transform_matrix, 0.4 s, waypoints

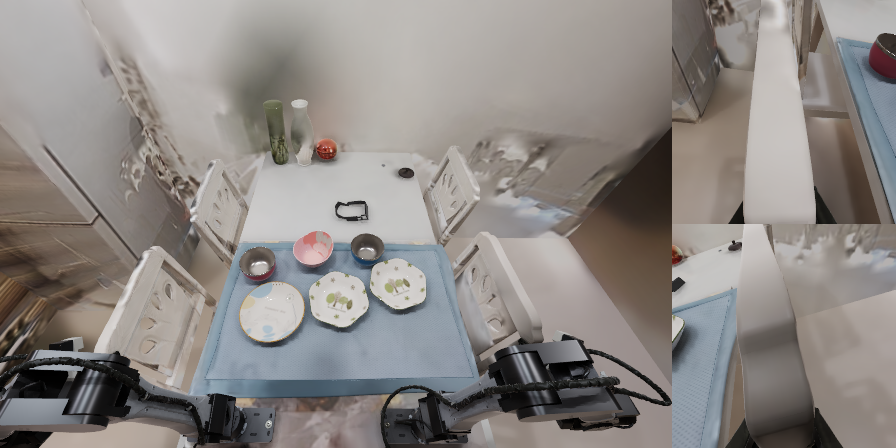R 166 -521 105, 94 -3 -34, -13 -96 -25, 32. L 120 535 129, 89 -7 -44, 1 -98 18, 28. Camera -118 -12 870, 68 0 -73, 0 -100 1
right matrix: 0.320 -0.127 0.939 0.166 -0.279 -0.960 -0.034 -0.521 0.905 -0.251 -0.342 0.105; gripper: 0.032
left matrix: 0.449 0.010 0.894 0.120 0.163 -0.984 -0.071 0.535 0.879 0.178 -0.443 0.129; gripper: 0.028

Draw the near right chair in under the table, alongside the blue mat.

right matrix: 0.317 -0.125 0.940 0.168 -0.272 -0.962 -0.036 -0.524 0.909 -0.244 -0.338 0.105; gripper: 0.000
left matrix: 0.447 -0.011 0.894 0.121 0.176 -0.979 -0.100 0.504 0.877 0.202 -0.436 0.128; gripper: 0.000
